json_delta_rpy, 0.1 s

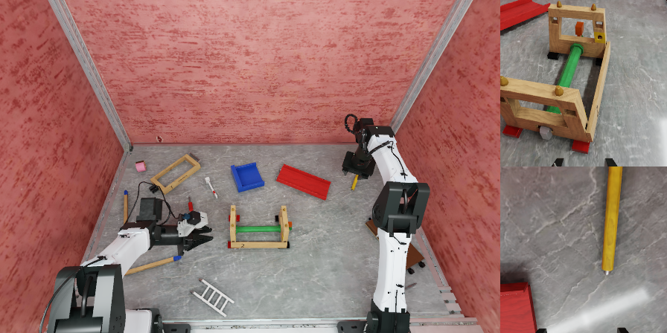R 501 -349 100, 14 -7 -99, -44 -90 0, 42. L 254 165 128, 20 -89 -41, -98 -22 -1, 23. Camera -101 51 885, 63 -2 -77, -1 -100 1

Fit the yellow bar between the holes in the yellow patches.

{"right": {"position": {"x": -0.1, "y": -2.7, "z": -0.5}, "rotation": {"roll": 0.0, "pitch": 0.0, "yaw": -0.3}}, "left": {"position": {"x": -0.2, "y": -0.2, "z": -0.4}, "grip": 0.26}}
